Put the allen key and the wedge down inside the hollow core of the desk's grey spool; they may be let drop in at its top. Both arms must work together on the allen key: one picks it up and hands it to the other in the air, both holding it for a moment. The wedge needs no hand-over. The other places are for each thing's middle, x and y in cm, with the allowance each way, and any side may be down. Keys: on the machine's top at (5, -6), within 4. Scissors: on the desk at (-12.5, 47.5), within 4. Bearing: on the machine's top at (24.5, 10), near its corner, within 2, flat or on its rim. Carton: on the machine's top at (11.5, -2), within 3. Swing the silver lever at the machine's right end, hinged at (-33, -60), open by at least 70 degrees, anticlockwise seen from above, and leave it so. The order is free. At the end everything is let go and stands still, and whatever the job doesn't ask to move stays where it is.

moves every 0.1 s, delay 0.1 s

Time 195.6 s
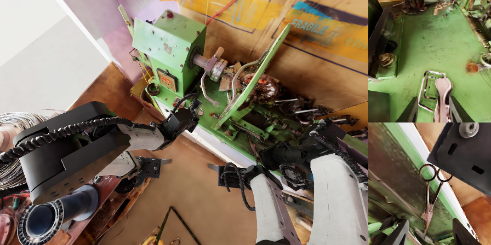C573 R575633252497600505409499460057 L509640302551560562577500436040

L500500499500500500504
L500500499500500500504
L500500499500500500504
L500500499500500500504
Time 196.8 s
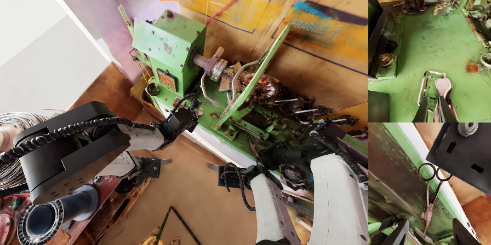C573 R575633252496600506408499460057 L509640302551560562577500436014

L500500500500500500504
L499500500500499500504
L499500500500500500504
L499500500500500500504
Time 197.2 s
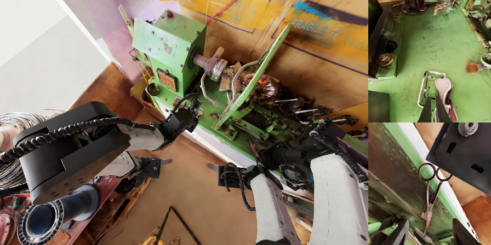C573 R575633252496600506408499460057 L509640302551560562577500436004

L499500500500499500504
L500500499500500500504
hold
hold
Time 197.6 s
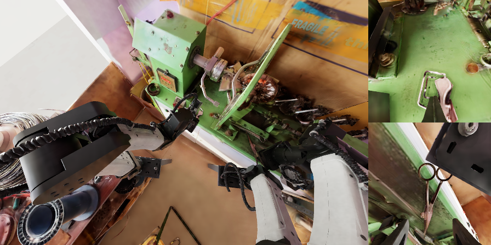C573 R575633252496600506408499460057 L509640302551560562577500436000

R500510500 L495489495
R500520499 L491477490
R501527500 L487470480499503501514
R504525503 L482475471497506504509
R507518506 L484494463493512510519
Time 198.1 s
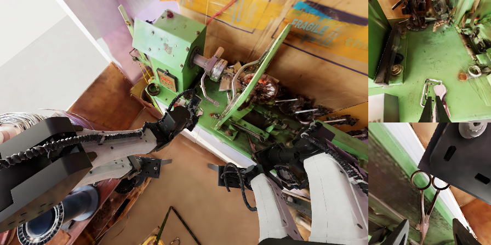C573 R574639251494600504408496460057 L509628301555554564576499435008

R507513507503499497500 L487510459490518516513
R506510505502499498500 L492516457488523518521
R504509504 L497510457489525517514
R504507503 L502498461491526513515
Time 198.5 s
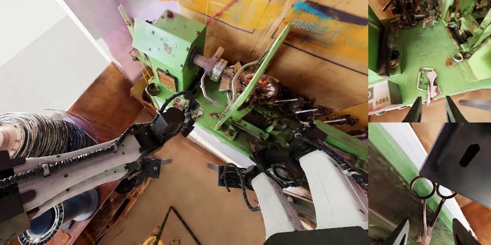C573 R574643251494600504408496460057 L506625292558561553567502426034

R503507503 L503494465492524510509
R503507503 L501497468492521509505
R503507503 L499499471493518508500
R503507503 L498499475494515507500
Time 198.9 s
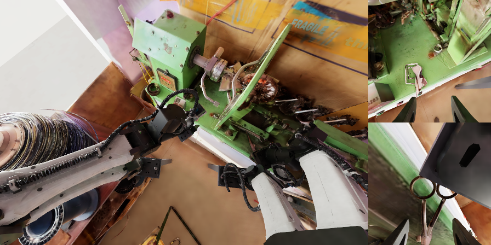C573 R574643251494600504408496460056 L507621285562569538551502414045

R503507503 L499497479495513505500
R503507503 L500496481496512504500
R503507503 L501496482496511503500
R503507503 L501495483496510503500
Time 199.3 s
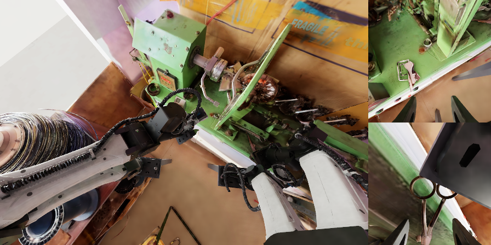C573 R574643251494600504408496460056 L506621281562573530542502409045

R503507503 L501494483496510502500
R503507503 L501495486497508502500
R503507503 L501496489498506501500
R503507503 L501497491498505501500
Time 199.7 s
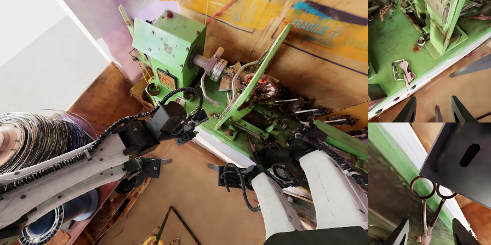C573 R574643251494600504408496460056 L506620278562575525537501407045

R503507503 L501497492498504500500
R503507503 L501497493498504500500
R503507503 L502497493498504499500
R503507503 L502497493498504499500
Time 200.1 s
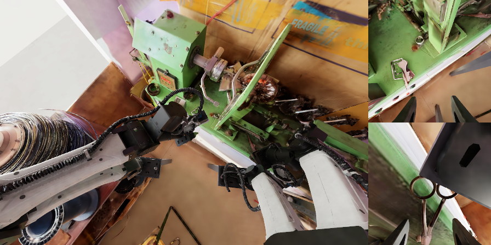C573 R574643251494600504408496460056 L506620278561575524536501407045

R503507503 L502496494499503499500
R503507503 L501496494499503499500
R503507503 L501497495499503500500
R503507503 L501497494499503500500
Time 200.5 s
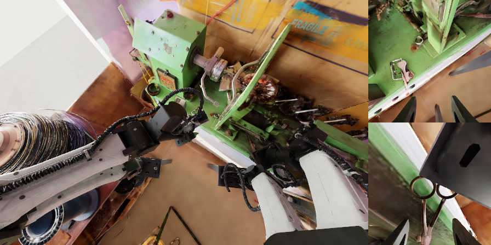C573 R574643251494600504408496460056 L506620278562575524536500407045

R503507503 L501497494499503500500
R503507503 L501497495499503500500
R503507503 L501497495499503500500
R503507503 L501497494499503500500
R503507503 L501497494498503500500
R503507503 L501497495498503500500
R503507503 L501497495499503500500
R503506503 L502497495499503499500
R503505503 L502497495499503499500
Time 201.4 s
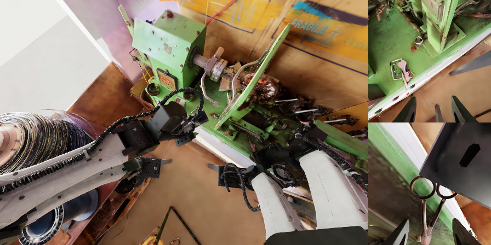C573 R574643251494600504408496460056 L506620278561575524535501406046

R503505503502499498495 L502497495
R503505503502499498495 L502497495
R503504502501499499490 L502497495
R502504502501499499490 L501497495
R501504501501499499490 L501498496
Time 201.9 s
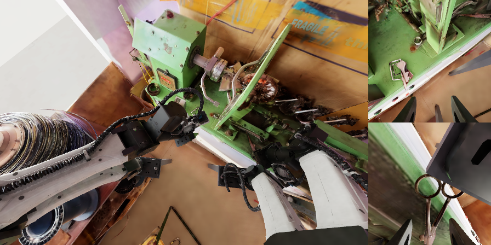C573 R575643252496600505408498460046 L506619277562575523534500406046

R501504501501499499490 L500499497
R501504501501499499490 L500500498
R501504500501499499490
R501504500501499499495
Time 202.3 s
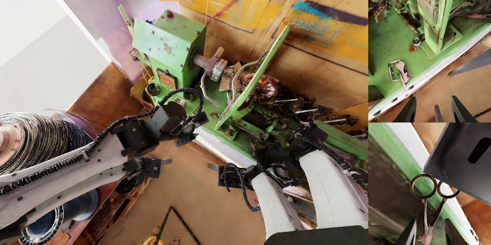C573 R575643252495600505408497460035 L507619277563575522533500406046

R501505500500499499490
R500505499500499499490
R501505499500499499495
R500505499500499499490
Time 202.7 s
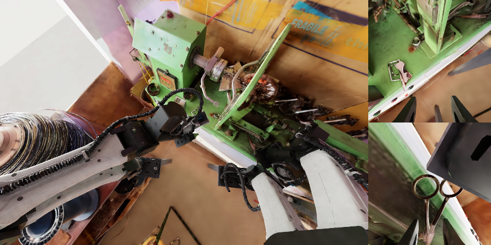C573 R575643252495600505408498460032 L506619277563575522533500406046

R500505499500499499495
R500505499500499499495
R500506499500500499495
R500506498500500500505
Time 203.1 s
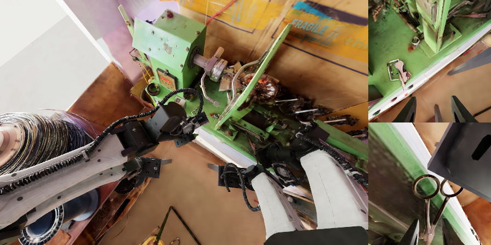C573 R575642252495600506408498460030 L506619276563575521533499406046

R500506499
R500505499
R500505499
R500505499
R500505499
R500505499
R500505499
R500505499
R500505499
R500505499
R500505499
R500505499500499499518
R500505499500499499518
R499505498500499500512
R500503498
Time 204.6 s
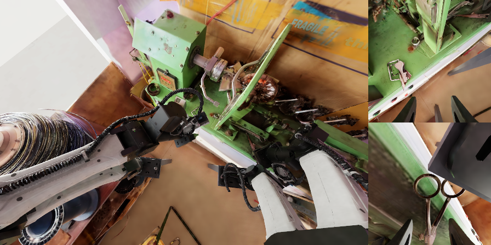C573 R575643253495600506408498460047 L506619276563575521533499406046

R500503498
R500503498
R499503498
R499503497500499498500
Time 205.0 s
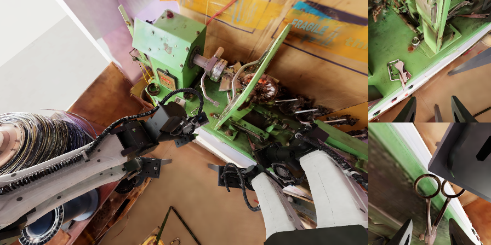C573 R575643253496600506408498461048 L506619276563575521533499406046

R499504497
R498504495
R498505494499500498500
R498505494
R498505494499500497500
R498505493498500497500
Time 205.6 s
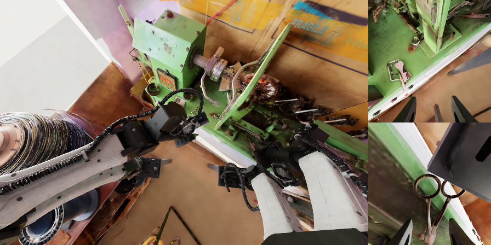C573 R575643253496600507408500461048 L506619276563575521533499406046

R498505493498500498500
R498505493497500498500
R498506493497500499500
R498506493497500499500
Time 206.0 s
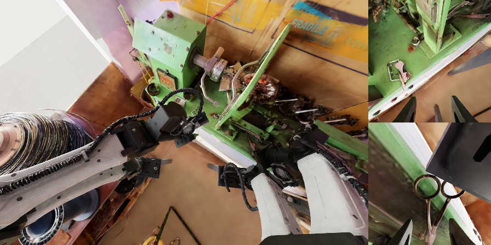C573 R575643253498600508408501462048 L506619276563575521533499406046

R498506493497499499500
R498506493497499499500
R498506493497500499500
R498506493497499499500
R498505493497499499500
R498505493497499499500
R498505493497499499500
R498506493497499499500
R498505493497499499500
R498505493497499499500
R498505493497499499500
R498502493497499499500
R498498493497499499500
R498496493497499499507
R498495493496499499507
R498495493496499499500
R499495494497499499500
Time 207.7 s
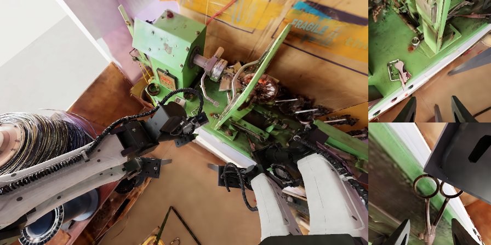C573 R575643252497600508408500462054 L506619276563575521533499406046

R500495495497499498500
R501495495498499498500
R501495495498499498500
R501495495498499498500
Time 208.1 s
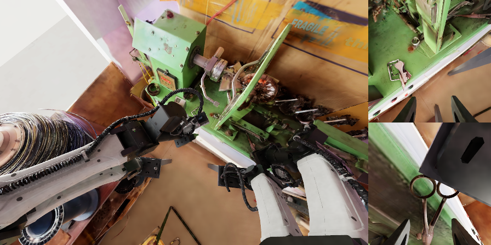C573 R574643252497600507408500462054 L506619276563575521533499406046

R501496495497499498500
R501496495497499498500
R502496495497499498500
R502496495497499498500
R502496495497499498500
R502496495497499498500
R502496496497499498500
R502496497498499498500
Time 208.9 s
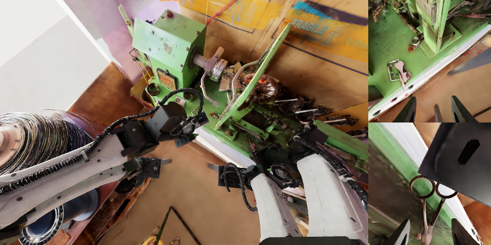C573 R574643251497600507408500462054 L506619276563575521533499406046

R502496499
R503496500
R503496500
R503496500
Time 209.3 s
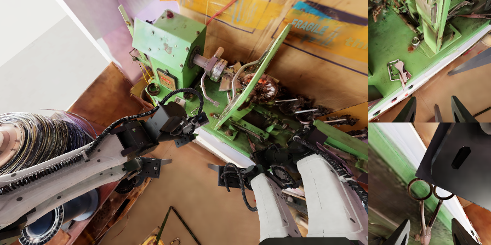C573 R574643251497600505408499461054 L506619276563575521533499406046

R503496500
R503496500
R503496501
R503496501
R503497500
R503499501
R503501501
R503502501
R503504500
R503506500
R503508500
R503508500
R503506500
R503505500
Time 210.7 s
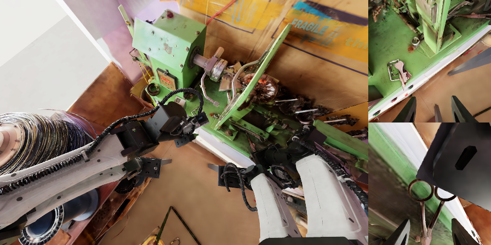C573 R574643251498600506408500461054 L506619276563575521533499406046

R502505499
R502505499
R502505499
R502504499
R502504499
R502504499
R502504499
R502504499
R502504499
R502504499
R501504499499499499495
R501504498499499499495
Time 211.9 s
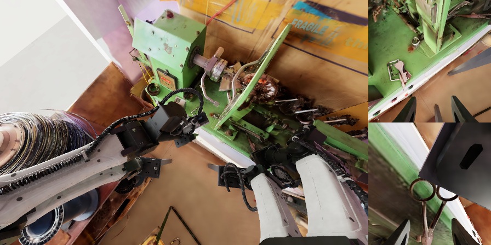C573 R575643251498600507408501461053 L506619276563575521533499406046

R501504498499499499490
R500504498499499500490
R500504498499499500490
R500504499499499499490
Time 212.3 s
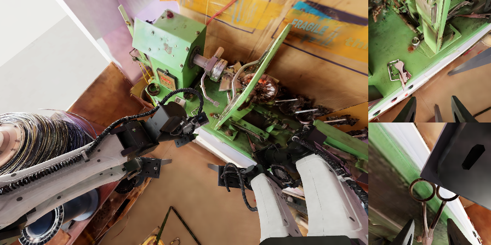C573 R575643251498600506408501461040 L506619276563575521533499406046

R500504499499499499490
R500504498499499500495
R501504498500500500495
R500504498500500500495
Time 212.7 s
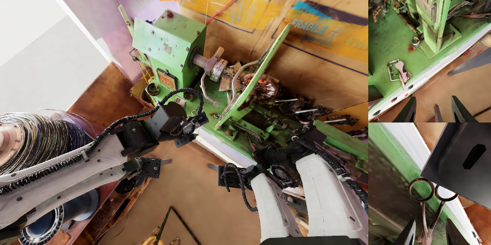C573 R575643251498600506408501461039 L506619276563575521533499406046

R500504499500499500505
R500504499
R500504499
R500504499
R500504499
R500504499
R500504499
R500504499
R500504499
R500504499
R500504499
R500504499
R502503499500494500500
R503502499500489500500
R505501499499485500500
R506500499500483499500
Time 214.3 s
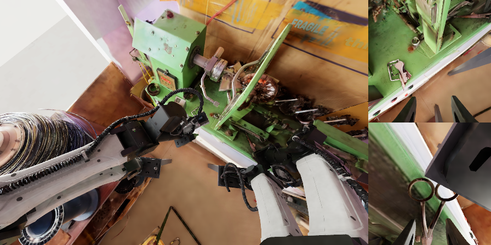C573 R575643251498600506410501456039 L506619276563575521533499406046

R508499500500481499500
R509498501501480499500
R509497502501481499500 L513495493500502499500
R509497503501482498500 L526490486500505498500
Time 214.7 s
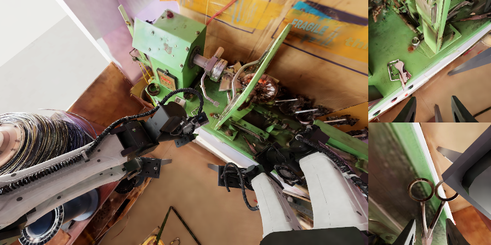C573 R576643250496600504419499441039 L507619276563575521532500405046

R509496504502483498500 L535487483501506498500
R509496505502487498500 L526491492
R510495506502486498500 L526493495501500498500
R510494506503485498500 L530492495501499498500
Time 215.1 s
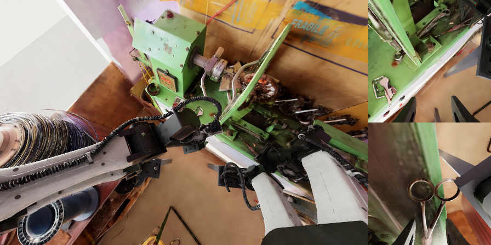C573 R576643250495600503429498430039 L516615268567573513521499402046

R511493507503484498500 L538489492502501497500
R510493507503487498500 L530490496502499497500
R510490507503488498500 L531490499502498496500
R510486507503488498500 L534491500502498497500
